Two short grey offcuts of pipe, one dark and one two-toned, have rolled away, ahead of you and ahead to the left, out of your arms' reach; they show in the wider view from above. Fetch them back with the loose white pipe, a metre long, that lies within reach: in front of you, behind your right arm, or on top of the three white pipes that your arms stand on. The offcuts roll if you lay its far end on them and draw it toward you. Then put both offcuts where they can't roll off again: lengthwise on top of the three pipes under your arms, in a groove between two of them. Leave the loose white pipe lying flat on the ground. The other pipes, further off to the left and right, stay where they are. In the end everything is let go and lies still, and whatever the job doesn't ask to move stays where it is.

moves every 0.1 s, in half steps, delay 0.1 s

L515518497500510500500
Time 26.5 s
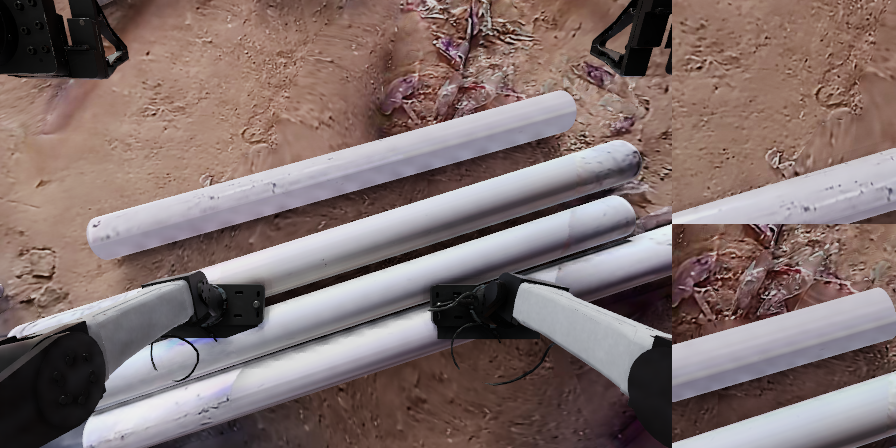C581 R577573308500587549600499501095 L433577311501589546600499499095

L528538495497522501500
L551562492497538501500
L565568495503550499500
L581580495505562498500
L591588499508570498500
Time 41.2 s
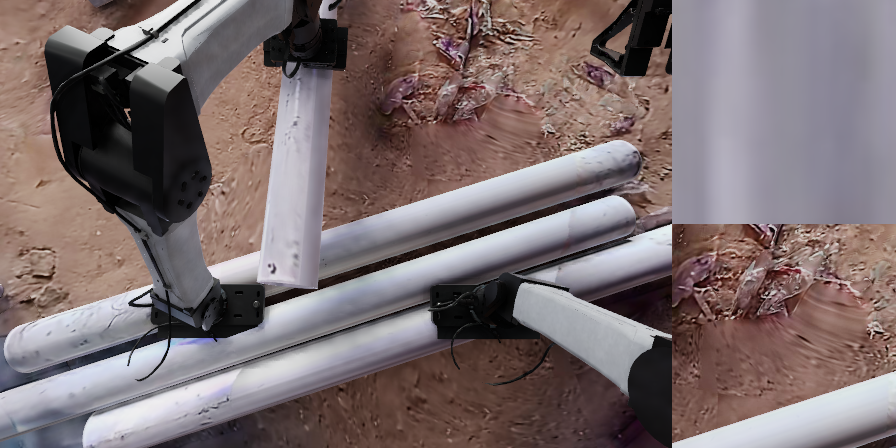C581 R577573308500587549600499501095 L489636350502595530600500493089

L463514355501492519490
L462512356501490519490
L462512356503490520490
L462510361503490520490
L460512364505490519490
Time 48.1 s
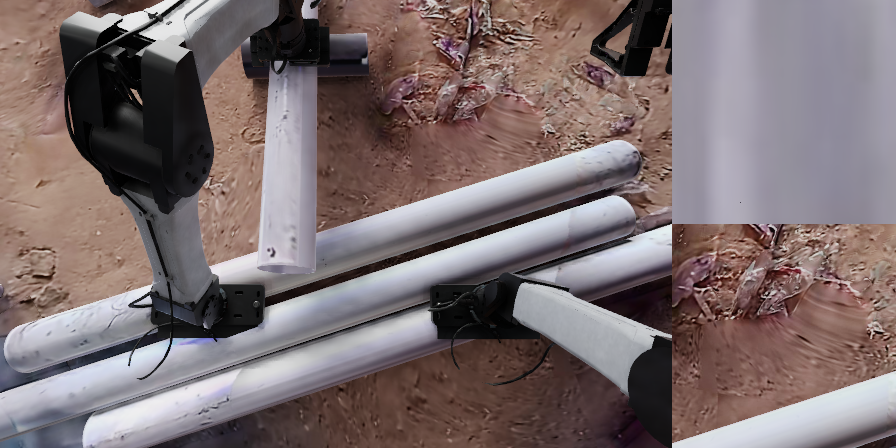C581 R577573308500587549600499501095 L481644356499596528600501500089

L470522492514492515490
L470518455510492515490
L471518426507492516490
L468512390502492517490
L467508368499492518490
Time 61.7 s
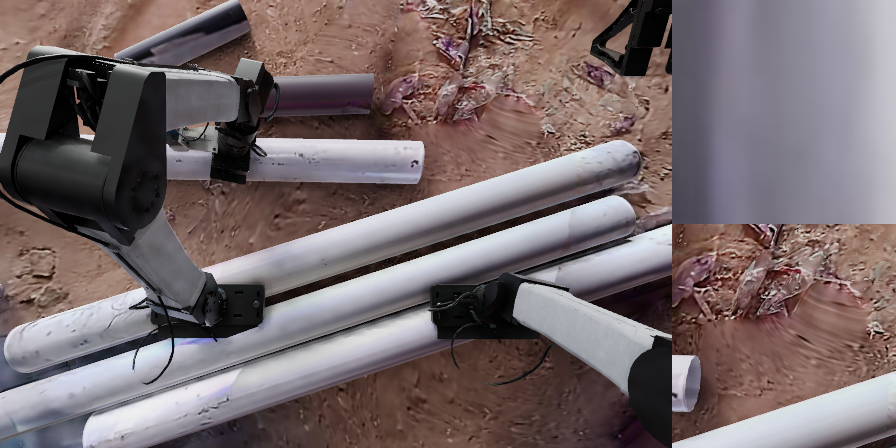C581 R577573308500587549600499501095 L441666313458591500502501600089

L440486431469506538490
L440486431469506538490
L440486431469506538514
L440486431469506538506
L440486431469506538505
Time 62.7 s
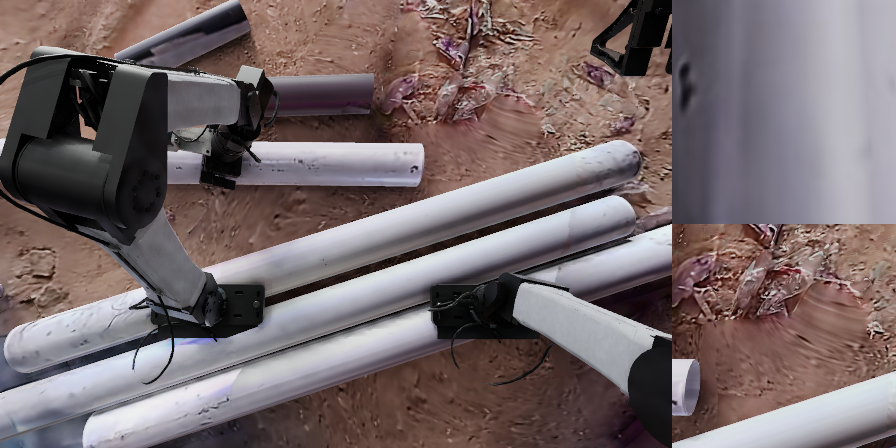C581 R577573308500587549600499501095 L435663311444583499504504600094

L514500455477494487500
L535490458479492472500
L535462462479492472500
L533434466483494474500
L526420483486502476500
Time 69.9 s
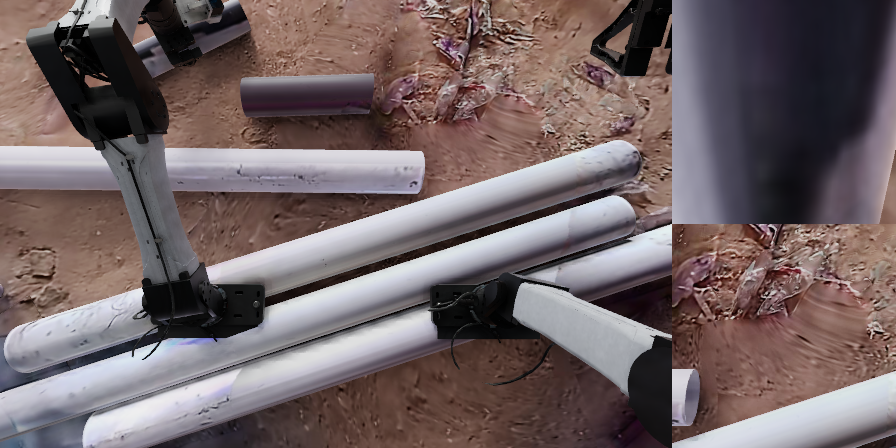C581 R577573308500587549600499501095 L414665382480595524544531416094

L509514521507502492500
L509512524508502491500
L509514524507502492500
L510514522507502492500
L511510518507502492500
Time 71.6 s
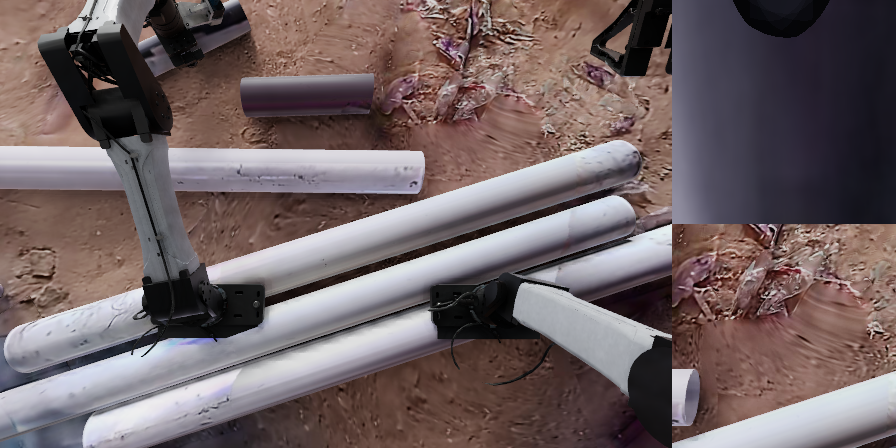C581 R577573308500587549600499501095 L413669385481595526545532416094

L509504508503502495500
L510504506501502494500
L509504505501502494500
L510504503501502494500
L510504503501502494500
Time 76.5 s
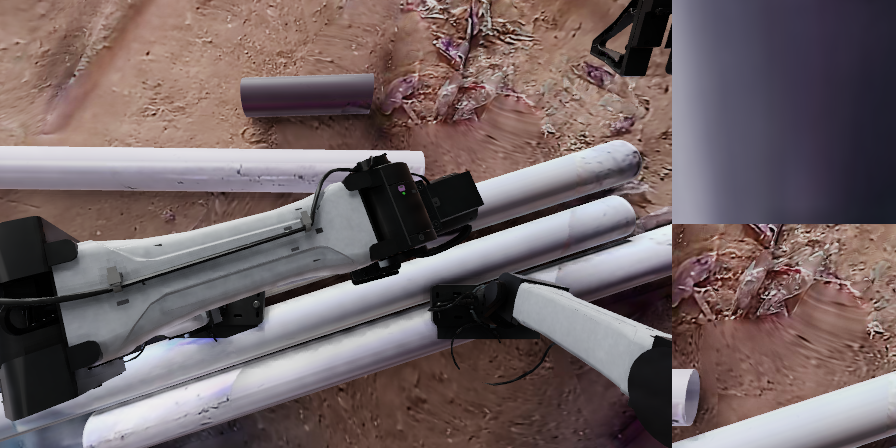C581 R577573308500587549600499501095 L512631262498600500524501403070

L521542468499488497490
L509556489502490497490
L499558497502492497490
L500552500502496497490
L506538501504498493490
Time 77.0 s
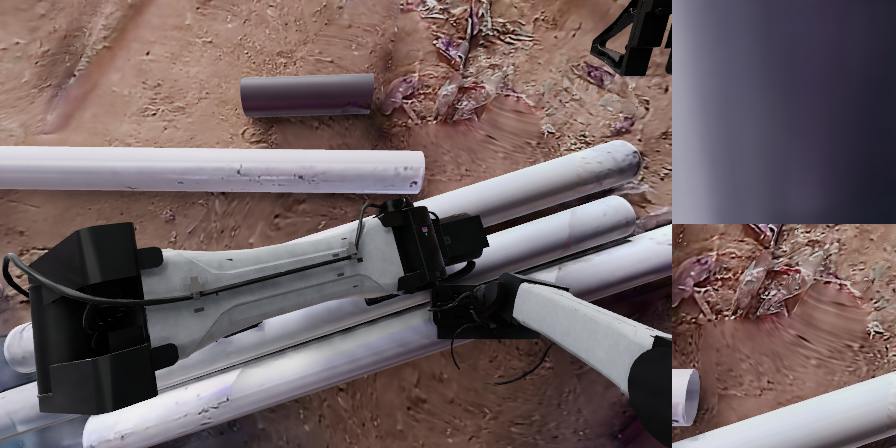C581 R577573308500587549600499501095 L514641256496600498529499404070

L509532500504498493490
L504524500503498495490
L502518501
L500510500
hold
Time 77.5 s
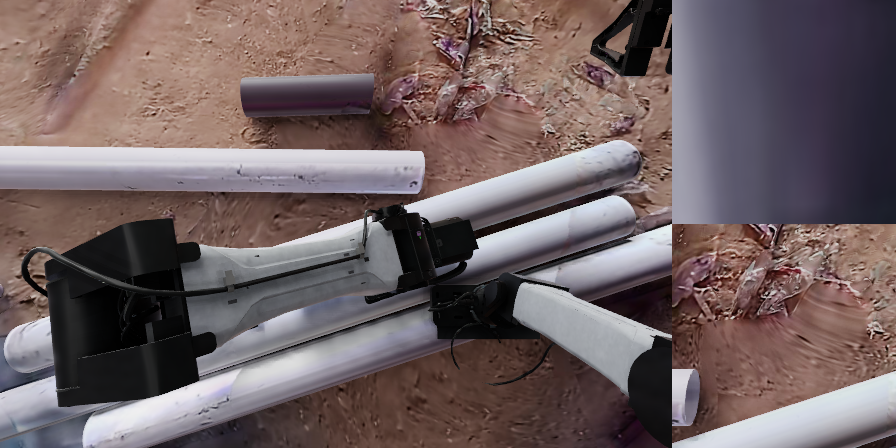C581 R577573308500587549600499501095 L516648256498600498529499404070

L496498500
L492498498
L490498497
L490498497
L491496500
L491496500
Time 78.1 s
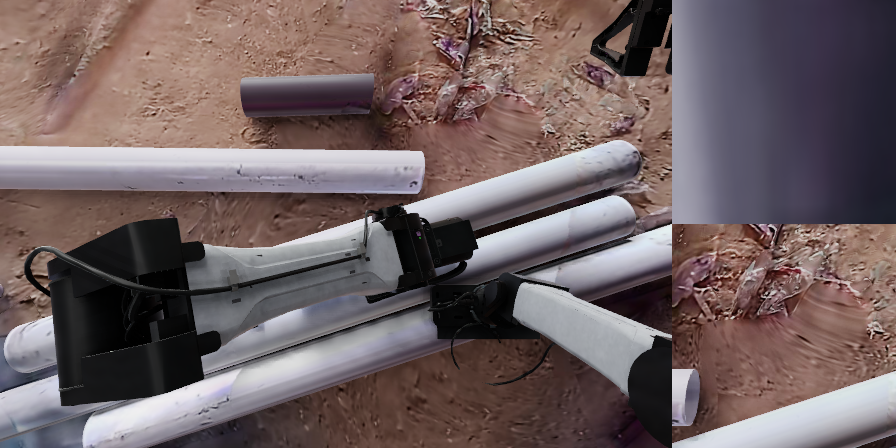C581 R577573308500587549600499501095 L516648256498600498530499404070

L491496500
L492496498
L492496498
L491494500
L491494500
L491494500
L491494500
L491494500
L491496500
L493494501
L493494501
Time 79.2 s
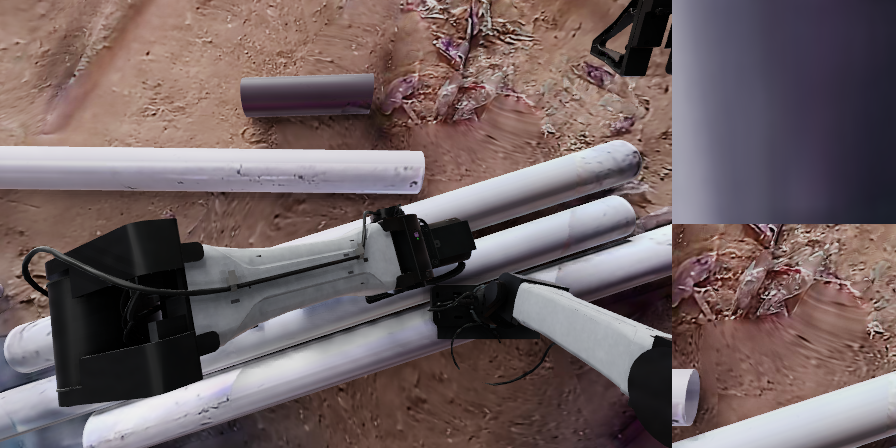C581 R577573308500587549600499501095 L516649256499600498530498405070

L494494499
L494494499
L494494499
L494494499
L494494499
L494494499
L496494500
L496494500
L496494500
L497496501
L497496501502500501526
L497496501502500501526
L497496501502502501522
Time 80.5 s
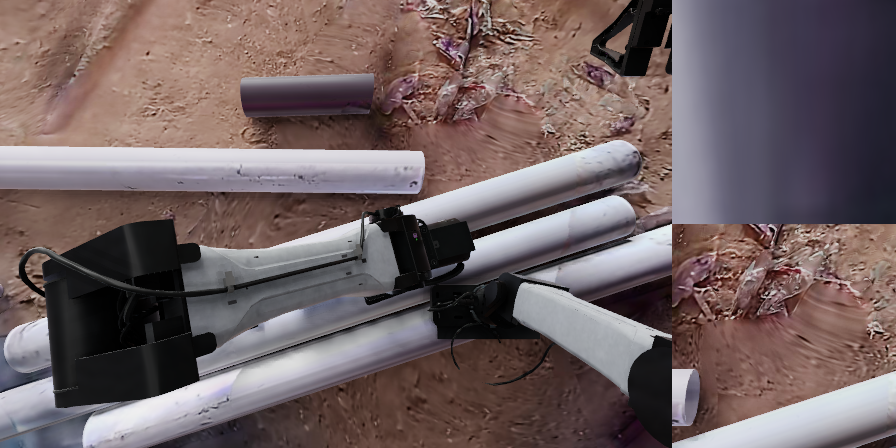C581 R577573308500587549600499501095 L515648256499600498531498405082

hold
hold
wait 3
R479516509497490498500 L502484501
R456532516493480496500 L502468501
R426556529489464491500 L503438502
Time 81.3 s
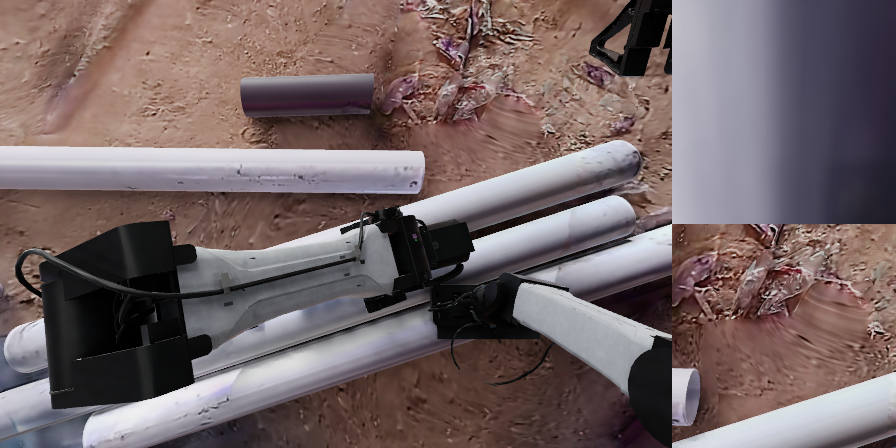C581 R576574308499588548600499503095 L514648256498600498531499405094

R408572540486456488500 L509414505
R395586551485448482500 L491404511502496497500
R387592558486442480500 L470406517501492498500
R382596562490440478500 L428424530500480500500
R381596564492438477500 L404434544500470500500
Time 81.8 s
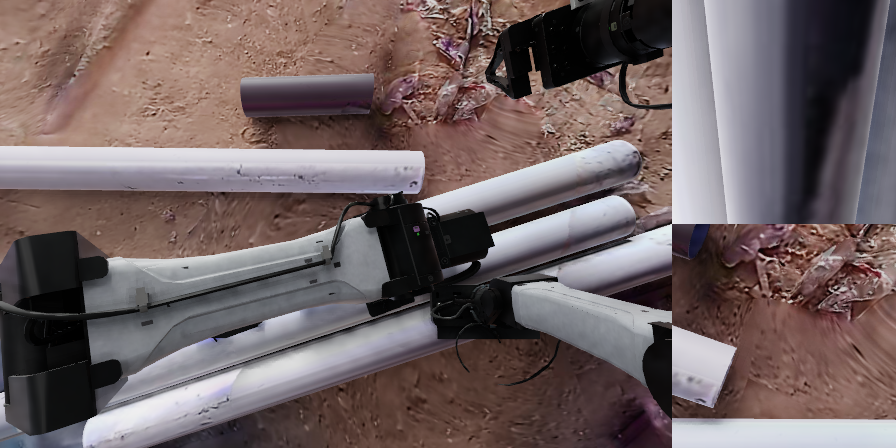C581 R554589315491593535593495537095 L514632257502600499532499405094

R379594563495438476500 L376450556501458498500
R379594563496438475500 L356464559502454501500
R378594562499436474500 L348474561501452503500
R376590565501436473500 L351474560502452501500
R374582569507436476500 L355474560502456501500
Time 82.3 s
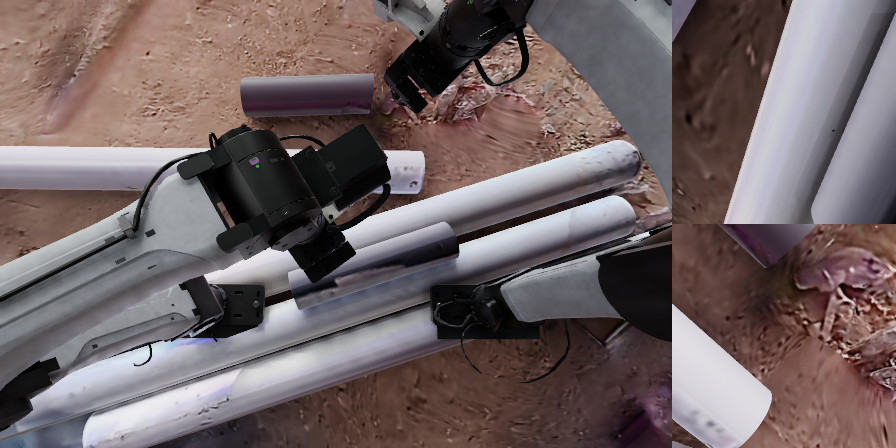C581 R529611324493597522568489573095 L488621270507600504561499421094

R372580568508436474500 L356476559500458500500
R374584564509434475500 L357476557500462500500
R376588561509434473500 L360476556498464499500
R384584554509438475500 L373472554502470497500
R391580551509440475500 L386464559506474494500
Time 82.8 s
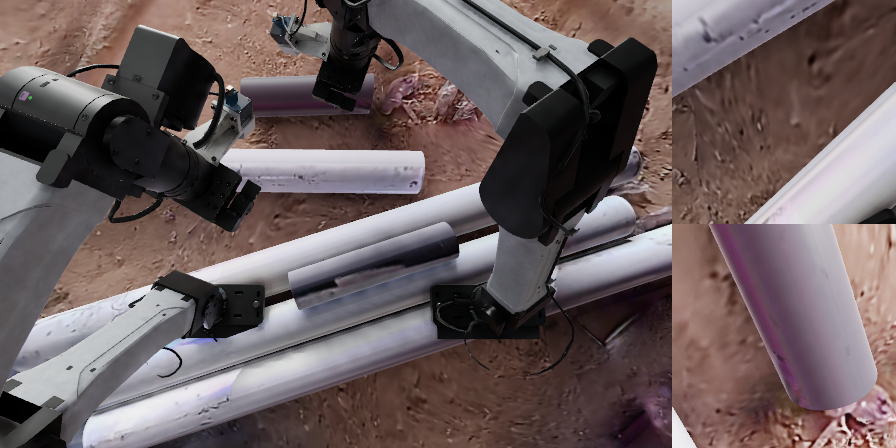C581 R502630336497598522530480593095 L456615284504600509587501451094

R413566540508450477500 L411468555507484492500
R431556532507456479500 L427476551504488493500
R468536512503472483500 L464486535504498493500
R494520499499484486500 L491490525504504493500
R507510492497492489500 L505494516504506493500
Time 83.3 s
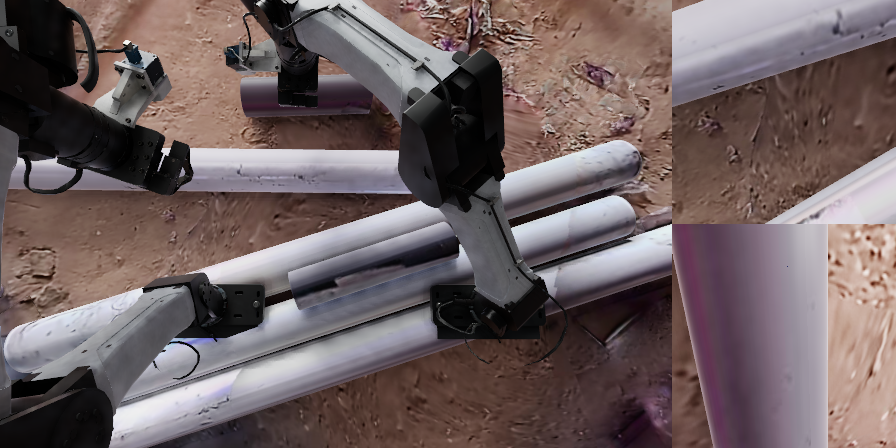C581 R485641344498596528503472596095 L438611291502599511595501468094

R506508494498494492500 L507494516504504493500
R504512493498496492500 L507494516504504493500
R505512491497498494500 L505494515503502495500
R505512491497498494500 L505494516503502495500
R505514491497498494500 L505494516503502495500
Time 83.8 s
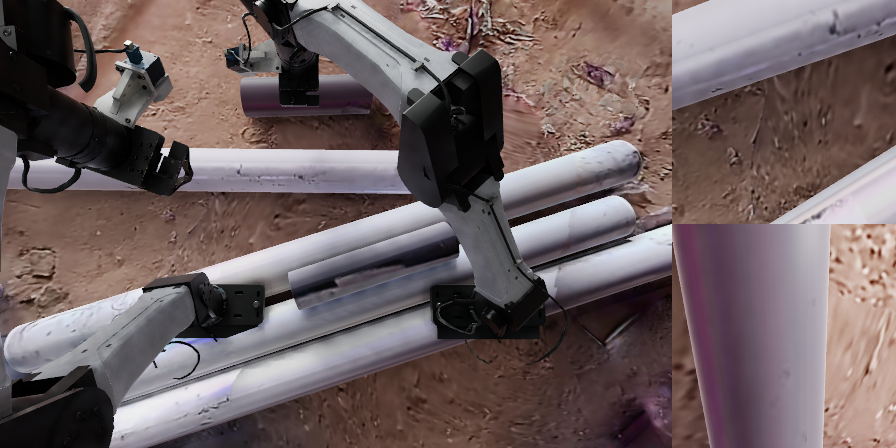C581 R485641345499596528500472596095 L438611291503599511594501465094

R505512491497498494500 L505494516503502495500
R505512491497498494500 L505494516503502495500
R505512491497498494500 L505494516503502495500
R505512491497498494500 L505494516503500495500
R505512491497498494500 L504496514
R503514490495498493500 L502498508
R502512492496498495500 L502500508
R499510493 L501498507
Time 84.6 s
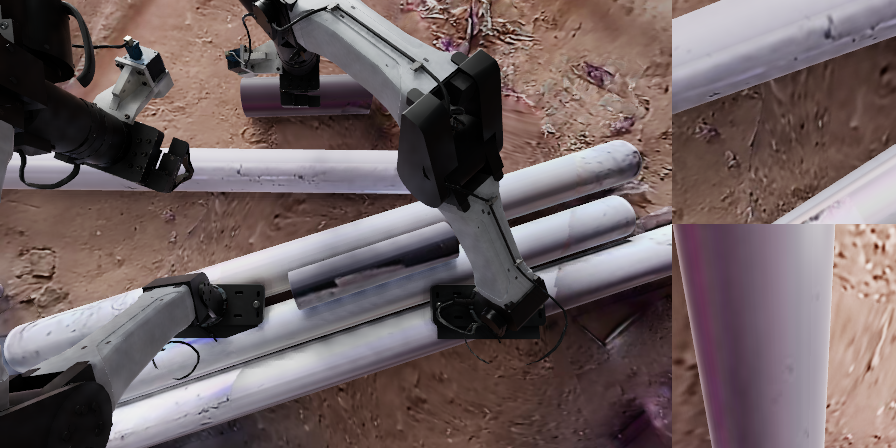C581 R486641344501596528499472596095 L439610292505599511594499465094

R500504496 L501498507
R499504497 L501498507
R499504497 L501498507
R499504497 L501498507
R499504497 L502500505
R499504497 L500500504
R499504497 L500500504
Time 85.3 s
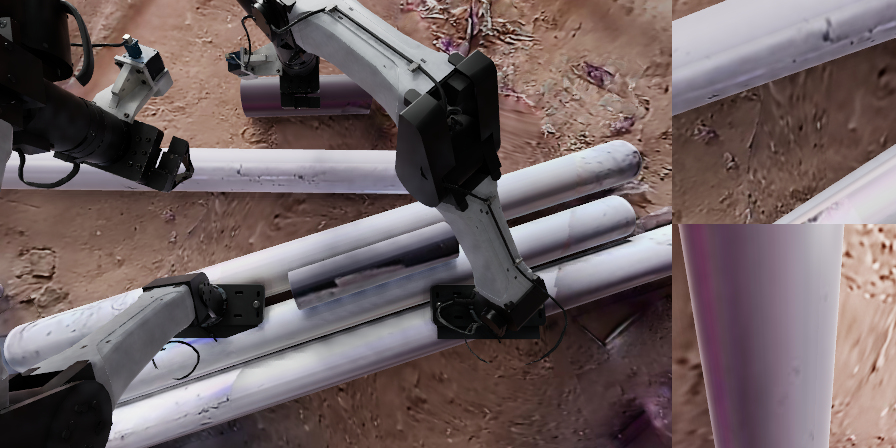C581 R486642344501596527498473596095 L439610292505599511594499465094

R499504497 L500500504
R499504497 L500500504
R499504497 L500500504
R500516500 L500500504
R499528502496498500500 L500500504
R500550504494498499500
R501566507492498498500
R501572514494498499500
R500568516
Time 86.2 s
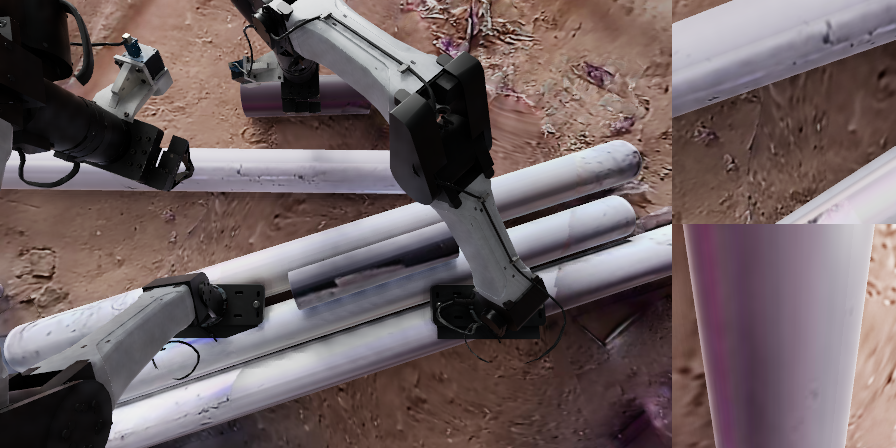C581 R486648344504597525496476597095 L439610293506599511594499465094

R496558519
R496552519501500507500
R500542516499500506500
R503542515
R503538515
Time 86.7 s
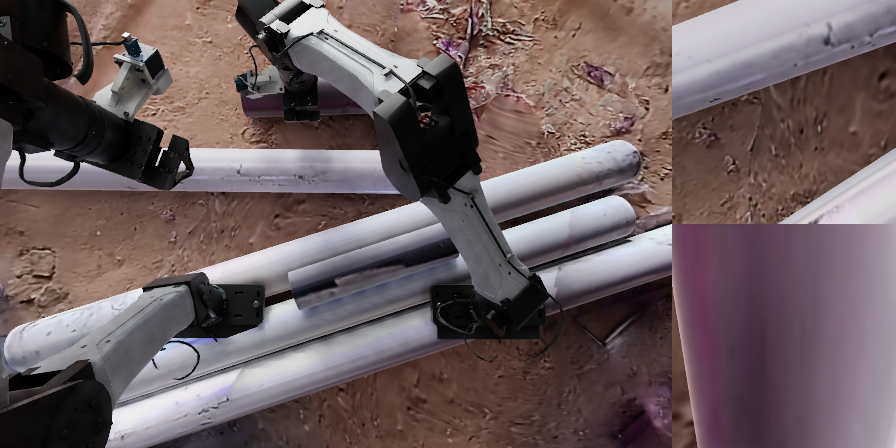C581 R485658345503597524495476597095 L439610293506599512594499465094

R504536514
R504530514
R504522514
R505520512
R506524510
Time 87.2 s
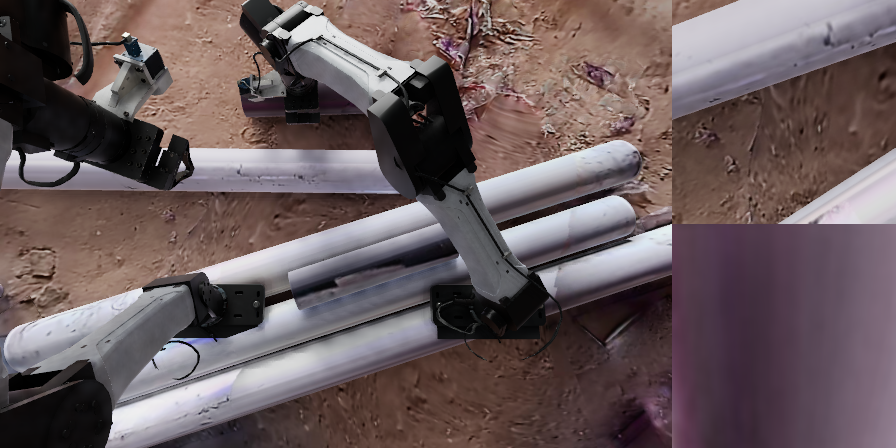C581 R485662346503597524494476597095 L439610293506599512594499465094

R506528510
R506528510
R507524508
R506518506
R507512504
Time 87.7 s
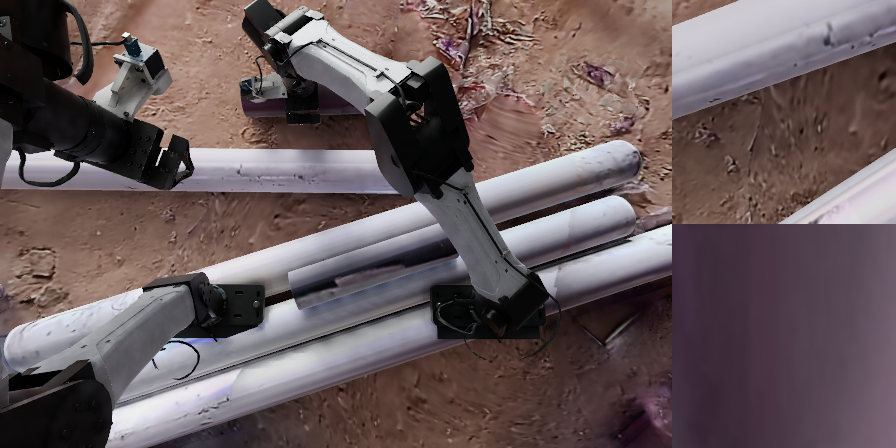C581 R485665347503597525495475597095 L439610293506599512594499465094

R505510503
R505508503
R505508503
R505508503
R505508503
R505508503
R505508503
R505508503
R502504501
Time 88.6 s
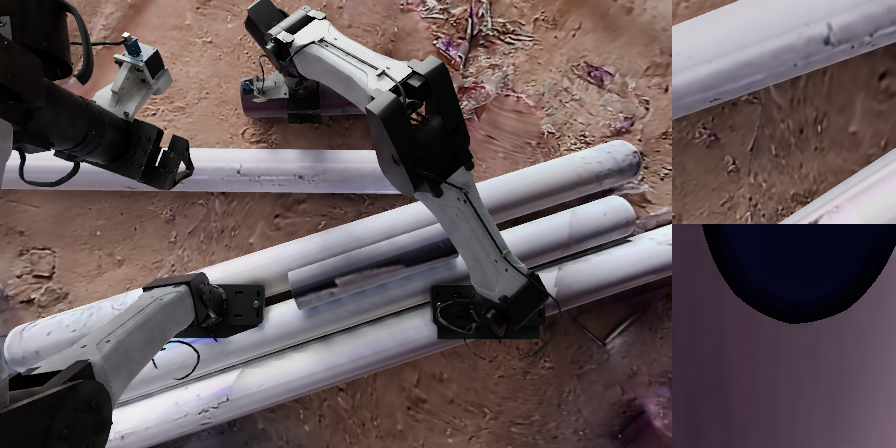C581 R485666348502597524495476597095 L439610293506599512594499465094

hold
hold
hold
R499500502500500500460
R499500502500500500460
R500502496498500499460
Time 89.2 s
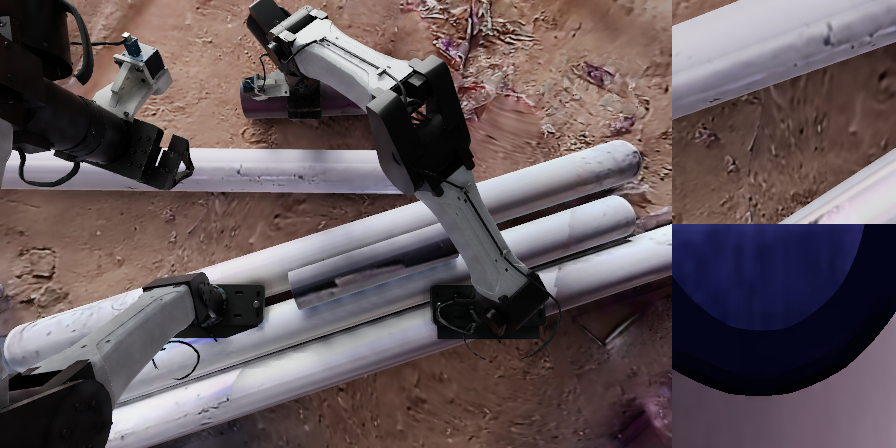C581 R485666349501597525496476597081 L439610293506599512594499465094

R500502496498500499460
R500502496498500499460
R501482489
R502464485
R506432478498502499490
R511402472498506499490
R534372464498518499490
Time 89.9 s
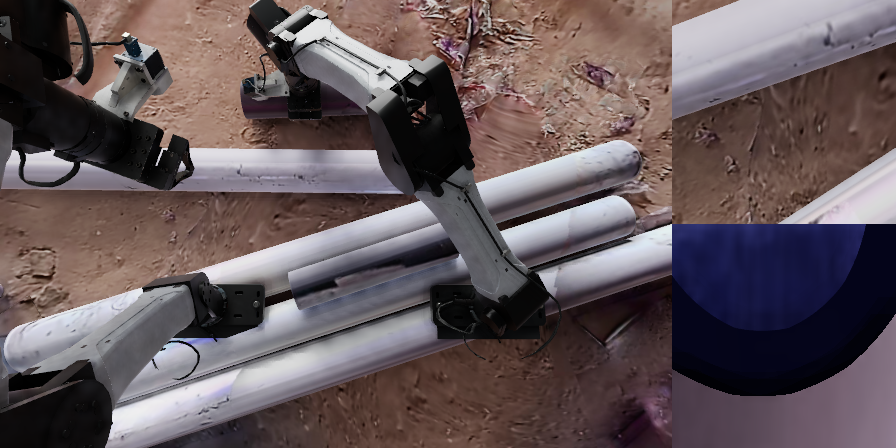C581 R486666348502597523496477597081 L439610293506599512594499465094

R550348469501532503490
R574340471506550506490
R593346474508564507490
R619366473506578506490
R630382473504586505490
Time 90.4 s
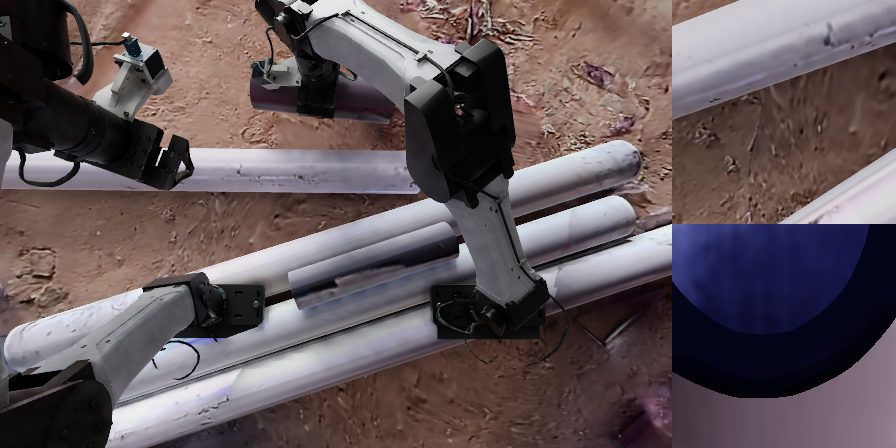C581 R495650340507598517512482598081 L439610293506599512594499465094

R630396466504588505490
R625402458505588503490
R621408454507586504490
R618410450507586504490
R619418448507588504490
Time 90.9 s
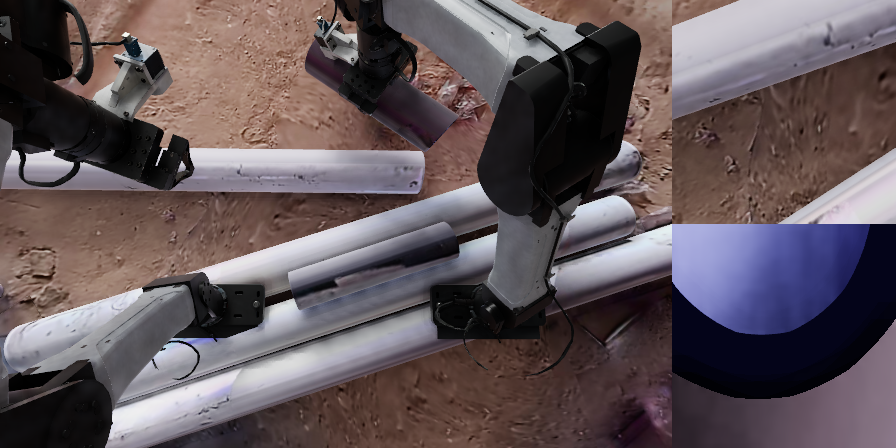C581 R522636333514599507564486576081 L439610293506599512594499465094

R618424445506588506490
R616434442506588506490
R614440436506586506490
R609444433507586504490
R607448432507584504490
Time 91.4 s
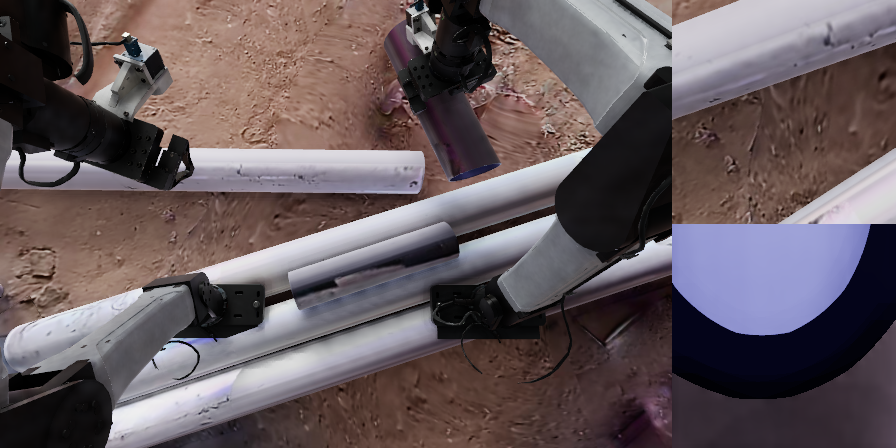C581 R546628324513599498594488531081 L439610293506599512594499465094

R604454430509584505490
R602460429509584505490
R600466426507584504490
R595470425507582504490
R591476425508582502490
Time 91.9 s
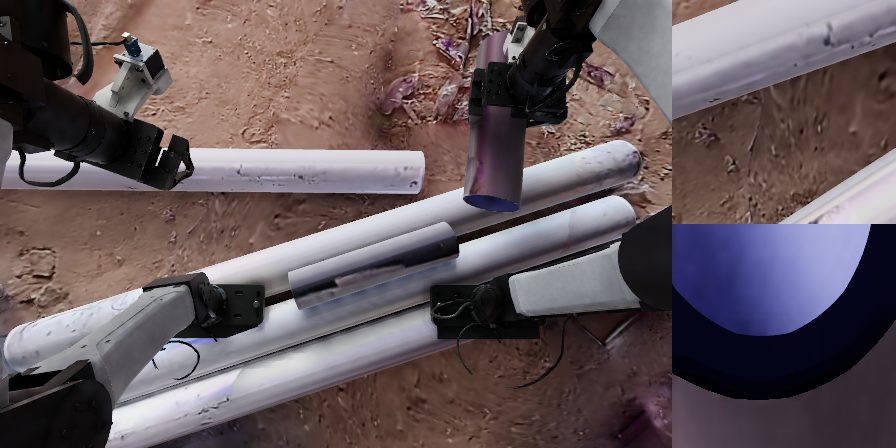C581 R568624312507599493597491478081 L439610293506599512594499465094

R589478424508582502490
R586482422509580500490
R584484421509580500490
R579490421509580500490
R577492424512578500490
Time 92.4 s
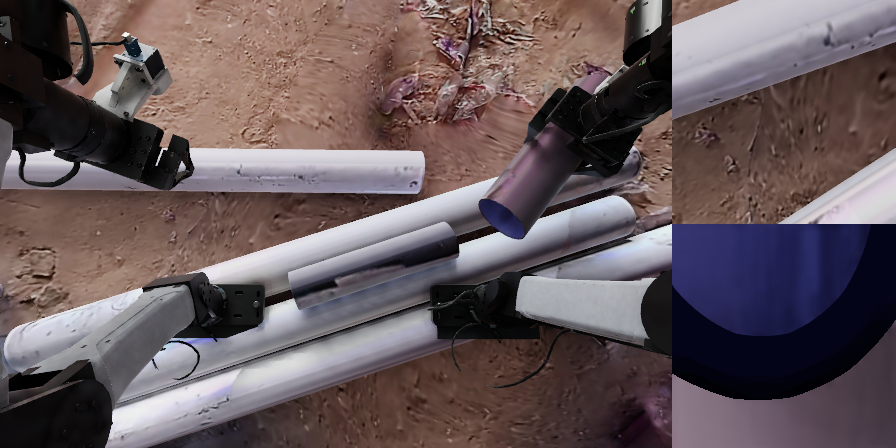C581 R586623299501600492575494434081 L439610293506599512594499465094

R565504434511570497490
R556514442511562497490
R540530463510544494490
R529544477510532494490
R517552494509518492490
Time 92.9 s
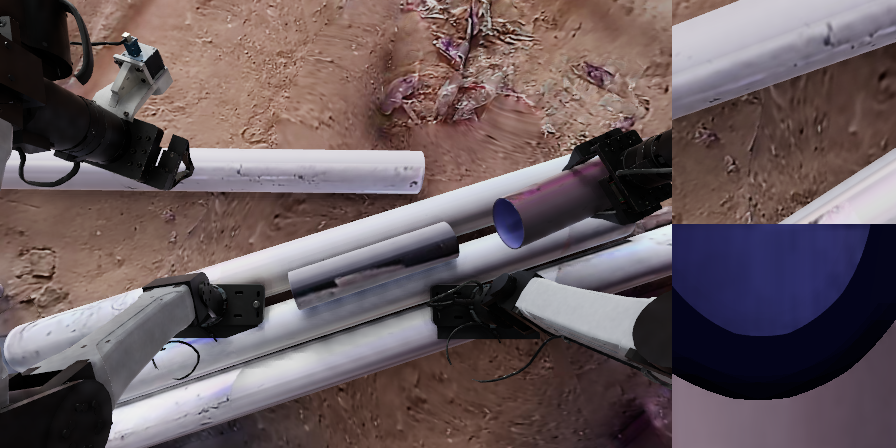C581 R599628285495600494538496408081 L439610293506599512594499465094

R512552502511510493490
R513546510510506490490
R515542511509506492490
R513536510508504491490
R511530509507504492490
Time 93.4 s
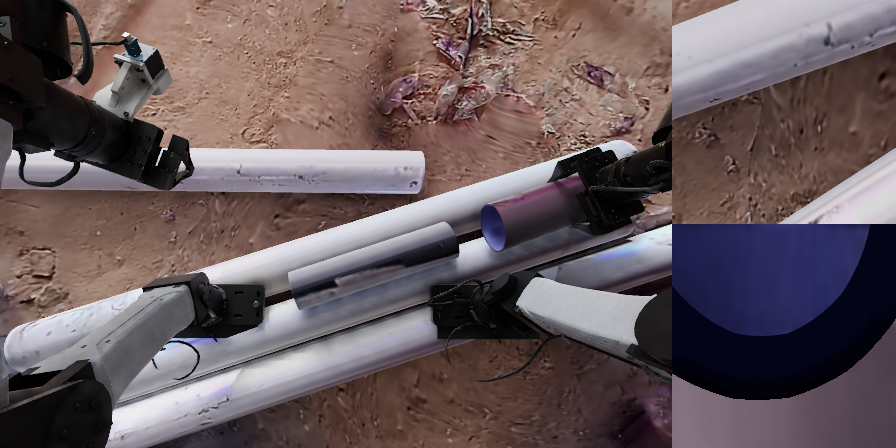C581 R600640283495600496532498405081 L439610293506599512594499465094

R510520506505504491490
R510516506504504493490
R510508503504502493490
R506504501503502495490
R505502498
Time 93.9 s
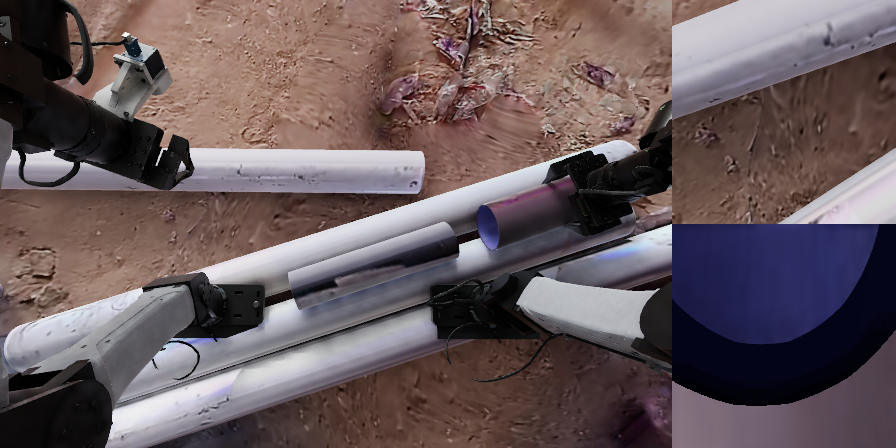C581 R601644284496600497532499405081 L439610293506599512594499465094

R505502498
R505502498
R505502498
R505502498
R505502498
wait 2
R501496498
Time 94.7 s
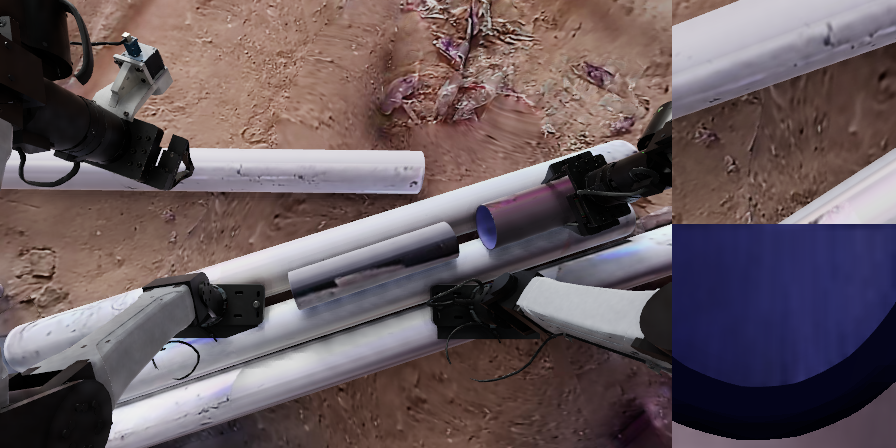C581 R601645284497600498531500405081 L439610293506599512594499465094

R501494498
R501494498
R501494498
R501494498
R501494498
R501494498
R501494498
R501494498
R501494498
R501494498
R501496498
hold
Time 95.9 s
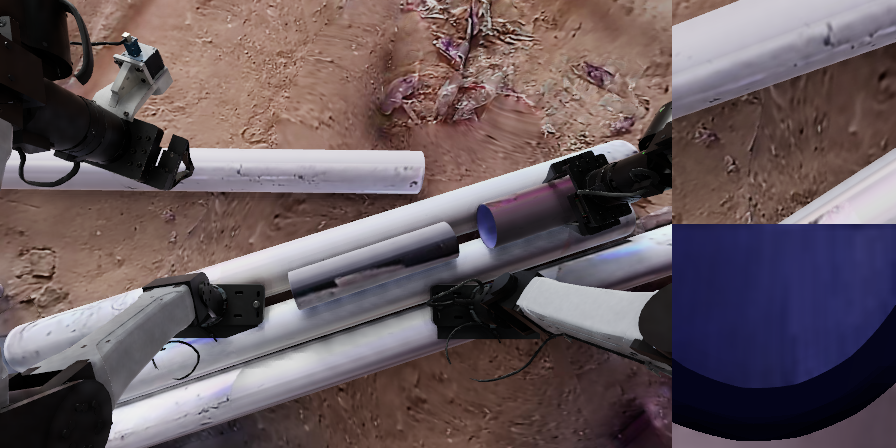C581 R601645284498600499531500405081 L439610293506599512594499465094

hold
hold
R500498500500500500514
R500500500500500500514
R500500500500500500513
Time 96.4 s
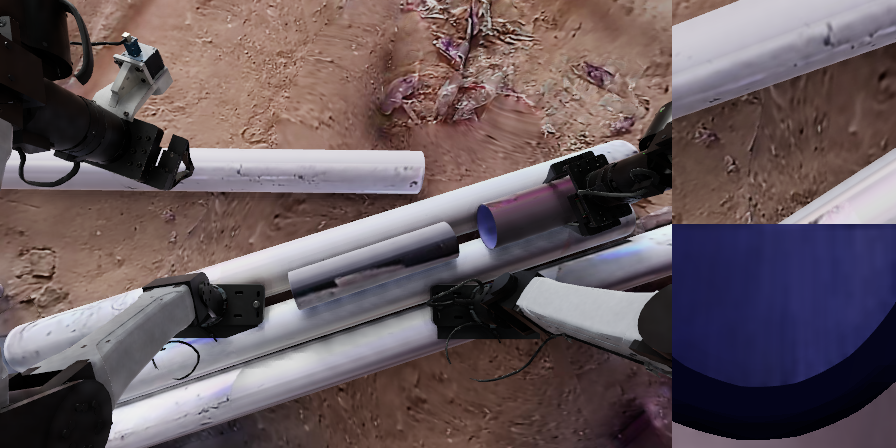C581 R601645284498600499531500405087 L439610293506599512594499465094

hold
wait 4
R502486505501500498500
R501472510503500499500
R502444508
R504422509
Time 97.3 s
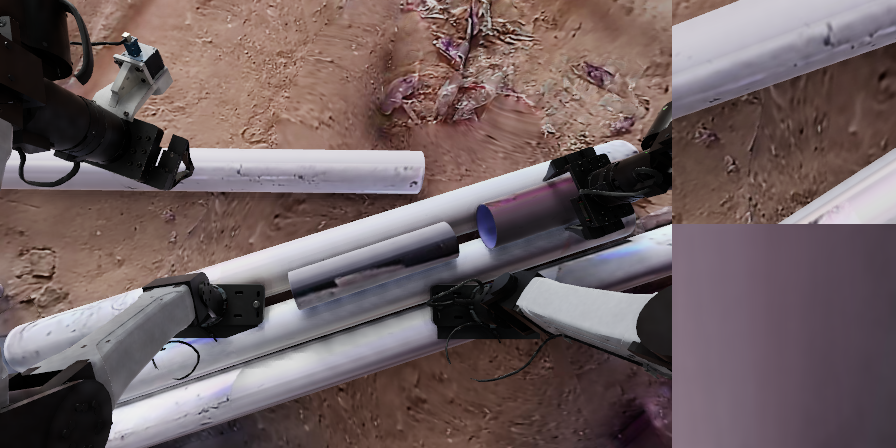C581 R602643284498600499530500405093 L439610293506599512594499465094

R499402502502500497500
R494392494
R489388487498498496500
R488388484497498494500
R486402480496498491500
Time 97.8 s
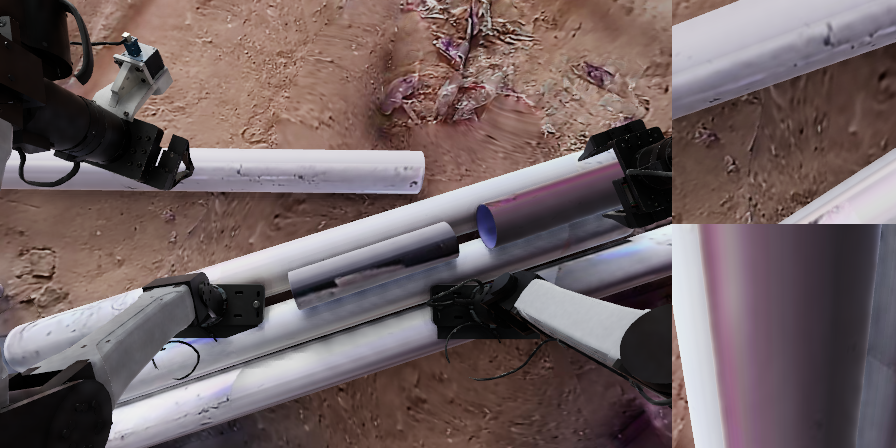C581 R604622286503600504529503404093 L439610293506599512594499465094

R485414482494498490500
R486448485494498494500
R490474490494500499500
R492494493
R496496500
